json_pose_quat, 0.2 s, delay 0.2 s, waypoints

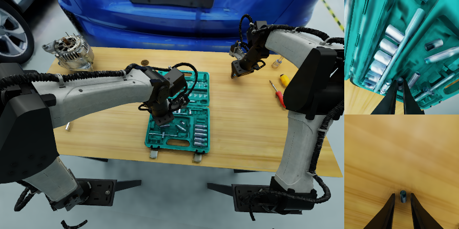R 519 -292 15, 18 5 -98, 35 -94 1, 31. L 271 52 31, 2 -2 -100, -87 -49 -1, 12. Camera 56 -3 548, 42 3 -91, 3 -100 -1
{"right": {"position": [0.519, -0.292, 0.015], "rotation": [0.011, -0.980, -0.177, -0.091], "gripper": 0.031}, "left": {"position": [0.271, 0.052, 0.031], "rotation": [0.002, 0.863, -0.506, 0.014], "gripper": 0.012}}

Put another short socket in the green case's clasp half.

{"right": {"position": [0.515, -0.292, 0.007], "rotation": [0.011, -0.981, -0.174, -0.085], "gripper": 0.007}, "left": {"position": [0.270, 0.062, 0.041], "rotation": [0.002, 0.861, -0.509, 0.001], "gripper": 0.026}}
